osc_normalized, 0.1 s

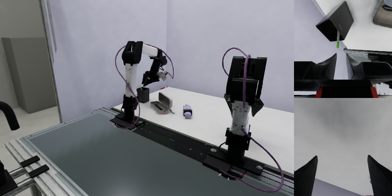R 214 -263 134, 40 21 -89, -66 74 -13, 93. L 268 415 157, 3 42 -91, -45 -81 -38, 26. Camera -708 -440 511, 72 61 -34, 65 -76 0

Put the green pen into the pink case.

[0.000, 0.000, 0.000, 0.000, 0.000, 0.000, -1.00, 0.002, 0.002, 0.003, 0.006, 0.009, -0.015, 0.45]
